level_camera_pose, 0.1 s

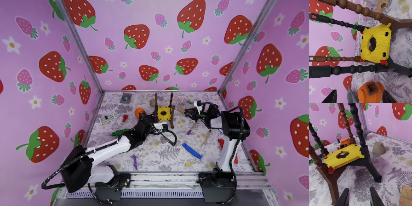R 232 764 548, -94 8 34, 35 25 90, 27. L -10 690 438, 34 43 84, 8 87 -48, 59. Camera 882, -1 77 64, 100 1 0
R558691387406508534535525590027 L497672359534543584508587452059

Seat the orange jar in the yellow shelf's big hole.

L491673359524561576521573435059
